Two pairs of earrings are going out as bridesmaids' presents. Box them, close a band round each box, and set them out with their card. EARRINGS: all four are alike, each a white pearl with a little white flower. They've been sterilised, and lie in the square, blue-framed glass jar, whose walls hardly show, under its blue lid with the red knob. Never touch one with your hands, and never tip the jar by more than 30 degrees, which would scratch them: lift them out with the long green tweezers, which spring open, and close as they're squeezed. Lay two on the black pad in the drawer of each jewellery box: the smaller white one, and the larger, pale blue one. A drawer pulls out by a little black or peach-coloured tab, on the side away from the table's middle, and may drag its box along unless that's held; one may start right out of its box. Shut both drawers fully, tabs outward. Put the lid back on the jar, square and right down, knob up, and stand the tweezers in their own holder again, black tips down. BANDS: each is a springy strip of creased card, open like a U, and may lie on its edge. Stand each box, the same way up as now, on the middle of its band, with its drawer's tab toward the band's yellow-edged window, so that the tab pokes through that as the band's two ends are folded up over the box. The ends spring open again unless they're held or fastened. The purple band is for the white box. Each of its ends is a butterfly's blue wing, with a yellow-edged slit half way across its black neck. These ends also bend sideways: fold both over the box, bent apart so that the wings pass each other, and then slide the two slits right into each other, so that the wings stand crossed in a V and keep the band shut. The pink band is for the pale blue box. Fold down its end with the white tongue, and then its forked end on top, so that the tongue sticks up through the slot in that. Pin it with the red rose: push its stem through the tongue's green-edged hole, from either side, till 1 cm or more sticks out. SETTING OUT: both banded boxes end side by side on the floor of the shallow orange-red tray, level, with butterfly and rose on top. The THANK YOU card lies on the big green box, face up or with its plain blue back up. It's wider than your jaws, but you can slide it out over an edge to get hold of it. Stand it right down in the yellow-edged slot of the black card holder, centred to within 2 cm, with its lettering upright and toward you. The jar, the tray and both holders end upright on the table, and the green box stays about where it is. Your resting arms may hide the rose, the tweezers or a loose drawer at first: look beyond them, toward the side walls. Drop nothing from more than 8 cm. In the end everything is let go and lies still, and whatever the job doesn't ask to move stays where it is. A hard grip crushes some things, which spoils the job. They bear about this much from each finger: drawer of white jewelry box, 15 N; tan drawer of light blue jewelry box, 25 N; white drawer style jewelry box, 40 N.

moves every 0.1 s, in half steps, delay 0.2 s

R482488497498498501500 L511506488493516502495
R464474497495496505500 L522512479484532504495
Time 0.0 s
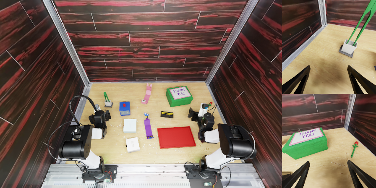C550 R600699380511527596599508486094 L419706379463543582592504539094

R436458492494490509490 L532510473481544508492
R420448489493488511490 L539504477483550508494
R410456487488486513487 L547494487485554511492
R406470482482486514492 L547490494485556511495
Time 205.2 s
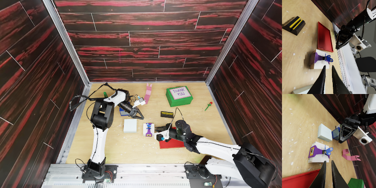C550 R521695340420541545503430571015 L502693357581537455493429430017

L498510493500504508500
L498510491500506508500
L498510491498506508500
L498510491500506508500
L498510491500506508500
R492486498491510502506 L484506490502498515500
R485472496481522503506 L468502488505490522500
R484466500474534504509 L454496488507484527500
R487456511472542505506 L447494498511480528500
R497470520468550502508 L443500504511478530500
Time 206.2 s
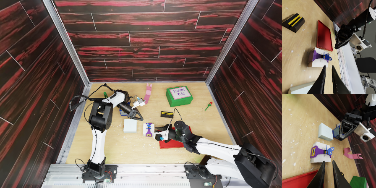C550 R518693339424544548510436576025 L498691354581542460501431428017

R501490519463552499506 L444510502508476533500
R502498515463552499509 L444512500508476533500
R505500514463552499506 L444510502508474533500
R505500514465554499509 L443508504508474533500
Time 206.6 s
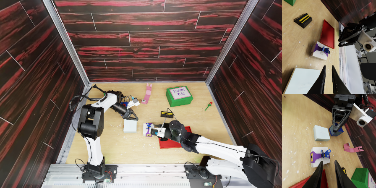C550 R516690341435552555528449581035 L489688353580553472517435426017

R505496514467554500506 L441508505508474533500
R503498513469552500509 L441508505507474535500
R505498512469552500506 L439508505507472535500
R506498510469552500509 L439508505507472535500
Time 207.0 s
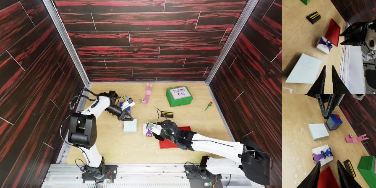C550 R515690342447560560545460580045 L482686352577562484531441425017

R506496508469552500506 L437508504508472533500
R507496506467552500509 L437508504506472533500
R507498504467552500506 L435508504506470533500
R508500502467550500508 L435506504506470533500
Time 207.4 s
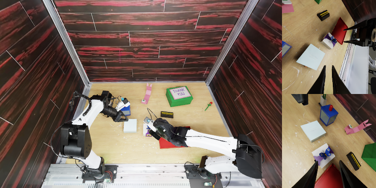C550 R514690344463570560566475571058 L473683350569572498549451428017

R509502498468550498506 L435506504505470535500
R509502496468550498509 L433504505505470535500
R509500496468548498506 L433504503505470535500
R515502500468550498509 L429504502506470533500
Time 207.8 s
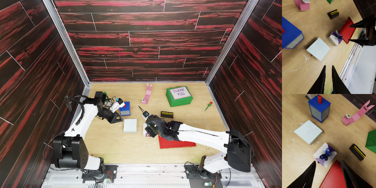C550 R512690345474578556580485558067 L466681349561579509562460432017

R520502503468552496506 L430504500504470532500
R520510501466552495521 L428504500504468532500
R517514498464550497519 L430504500504468534500
R518522496464550497510 L428502498504468534500
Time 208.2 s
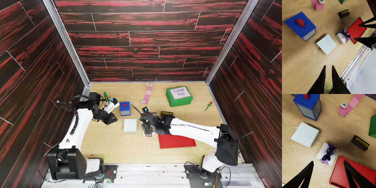C550 R511691347487587548593494536089 L456679348548585523576473441017

R516526494464548497500 L428500500504468532500
R515530491464548497500 L426500499504468532500
R513534491464546497500 L426500499504466532500
R510550492471538499500 L428500500504468532500
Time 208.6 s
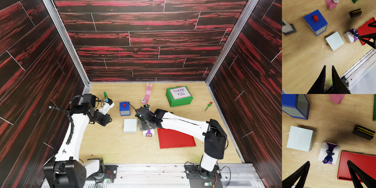C550 R510695348495593537599499516094 L449676346536588531584484449017

R506568493479528501500 L427498502505468530500
R508550492486516498500 L443502506502474523500
R510532494490508497500 L459506508499482518500
R509512496494504498500 L473510509496488514500
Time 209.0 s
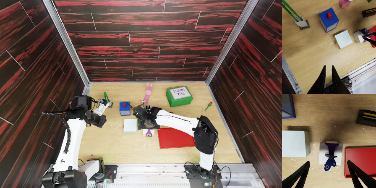C550 R510703347499596528600501500094 L441675345523589539591495459017

R511504497495502497500 L479510509497490510500
R514504495495502495500 L481508509497490510500
R516502496495502495500 L483508510497492510500
R516502496495502495500 L483508510498492508500
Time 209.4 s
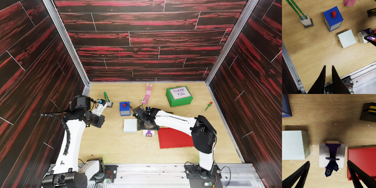C550 R509705347498596527600503499094 L440675345520590539592496460017

R516502496495500495500 L483508510498492508500
R516502496496500493500 L483508510498492508500
R516502496496500493500 L483508510498492508500
R516502496496500493500 L483508510498492508500
R516502496496500493500 L483508510498492508500
R516502496496500493500 L485506511498494508500
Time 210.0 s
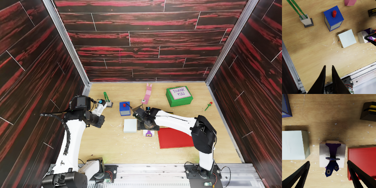C550 R509705347497596527600503498094 L439675345519590538592497461017

R516502496496500493500 L489506510498496506500
R516502496496500493500 L493502511
R513502497497500495500 L496498509
R506500500 L497498510
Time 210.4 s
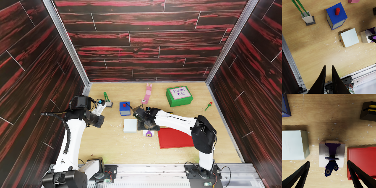C550 R510705347499597526600502498094 L438676345516591537593499463017

L497498510
L497498510
L499498510
L500498508
L499498510
L499498510
L499498510
L500498508
L500498508
L500498508
L500496508
L500496508
L500496508
L500496506
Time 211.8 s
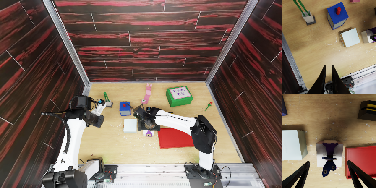C550 R510705347500597526600501498094 L438676345516592537593499464017

L500496506
R505516503502504499500 L500496506
R511532505505508495500 L500496506
R514546504505508495500 L500496506
R514558502503508495500 L501496504
R510558503503506497500 L501496504
R505556503504506499500 L501496502
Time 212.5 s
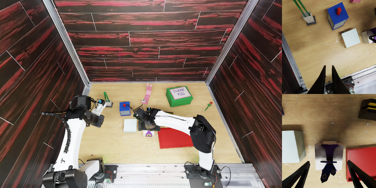C550 R511709347502597526600499497094 L438676346515591538593499464017

R500540500501504502500 L499496502
R499526496499504504500 L499496502
R497514497 L499496502
R500510494 L501496502
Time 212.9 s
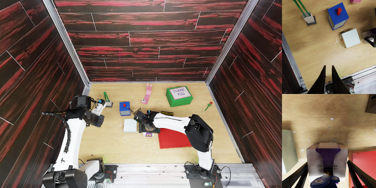C550 R511715347502597526600499496094 L437676346515591538593499464017

R504510493 L501496502
R506512493 L501496502
R504512493 L499496502
R506512493 L499496502
R506512493 L499496502
R506512493 L501496502
R506512491 L501496502
R506512491 L499496502
R506512493 L499496502
R506512493 L499496502
R506512491 L499496502
R506512491 L499496502
R506512493 L499496502
R506512491498502499495 L501496502
R506512491498502499495 L499496502
R506512491498502499494
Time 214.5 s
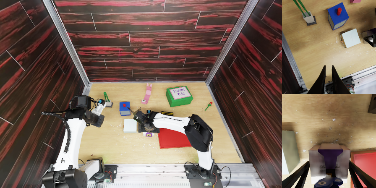C550 R511715348501597526600500496092 L437676346515591538593499464017

R506512491498504499494 L499496502
R506512491498504499494 L501496502
R506508493498502499494 L501496502
R503508495500502500494
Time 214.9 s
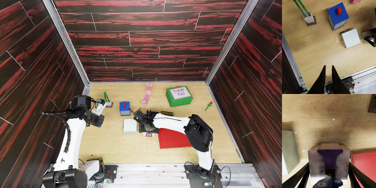C550 R511716347501597526600500496082 L437676346515591538593499464017

R503508495500502500494 L499496502
R503508495500502500494 L499496502
R503506495500502500495 L499496502
R503506495500502500495 L499496502
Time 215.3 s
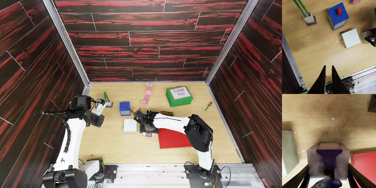C550 R511716347501597526600500496078 L437676346515591538593499464017

R503506495498502499507 L499496502
R503506495
R503506495
R503506495
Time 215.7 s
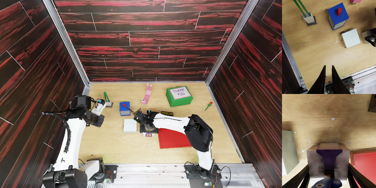C550 R511716347501597526600500496078 L437676346515591538593499464017

R503506495
R503506495
R503506495
R503506495
R503506495
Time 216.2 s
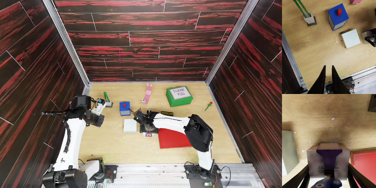C550 R511716347501597526600500495078 L437676346515591538593500464017

R503506495
R503506495
R503506495
R503506495
R506472493499500502500
R506438493
R528430489
R543422486501498502500
R557422494506496508500
R568434499510492509500
R577448499509490506500
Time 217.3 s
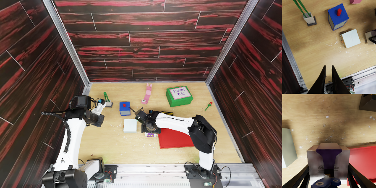C550 R517710345502597524600500493078 L437676346515591538593500464017

R577454497509488506500
R581454492507486504500
R587456485504486501500
R586456487504484501500
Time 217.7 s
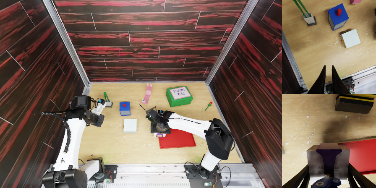C550 R533707342502597523600499494078 L437676346515591538593500464017

R586458487504484501500
R584460487504484501500
R584460487504484501500
R582462486504482501500
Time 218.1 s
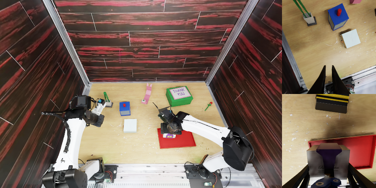C550 R550703339501597523600499496078 L437676346515591538593500464017

R583464484504482499500
R583466482504480499500
R581470482504480499500
R560490493508480502500
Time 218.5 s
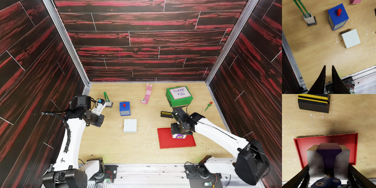C550 R564700337501597523600500498078 L437676346515591538593500464017

R536510505510480503500
R510534509508482502500
R495542517508484502500
R488522524510488503500
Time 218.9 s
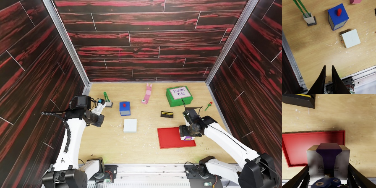C550 R572704334501598522600499501078 L437676346515591538593500464017

R487502528512492503500
R488484530513494505500
R490480524513494505500
R491482520512494503500
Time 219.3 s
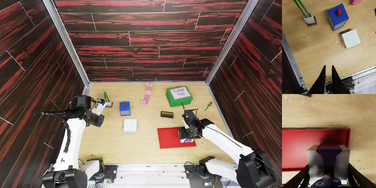C550 R572709334500598521600499504078 L437676346515591538593500464017

R493482519510494503500
R494482517510494503500
R494482515510494503500
R494482515510494503500
